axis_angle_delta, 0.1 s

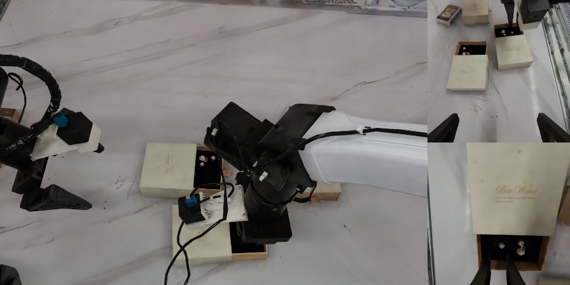R 161 -27 58, -6 15 -99, 99 17 -3, 20. L 198 215 131, 4 -73 -68, -100 -3 -2, 92. Camera -111 9 707, 55 4 -83, 8 -100 1

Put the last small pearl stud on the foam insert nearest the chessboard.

right position: 0.4 0.3 -0.4; rotation: 0.27 -0.91 -0.32 1.5; gripper: 1.9
left position: 0.0 0.0 0.0; rotation: 0.44 -0.61 -0.66 0.1; gripper: 9.4
